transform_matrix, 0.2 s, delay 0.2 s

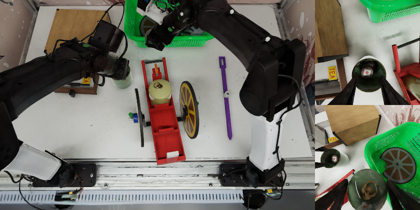R 454 10 155, 26 53 -80, 89 -46 -1, 80. L 352 143 97, 39 -7 -92, -21 -98 -1, 47. Camera -1 0 700, 34 0 -94, 0 -100 0
right matrix: 0.377 0.888 0.263 0.454 0.710 -0.460 0.534 0.010 0.595 -0.014 -0.804 0.155; gripper: 0.080
left matrix: 0.896 -0.212 0.391 0.352 -0.199 -0.977 -0.074 0.143 0.398 -0.012 -0.917 0.097; gripper: 0.047

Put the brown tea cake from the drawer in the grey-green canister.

right matrix: 0.372 0.892 0.258 0.451 0.712 -0.453 0.536 0.013 0.595 -0.015 -0.804 0.155; gripper: 0.068
left matrix: 0.772 -0.402 0.492 0.328 -0.315 -0.915 -0.253 0.172 0.552 0.040 -0.833 0.151; gripper: 0.046
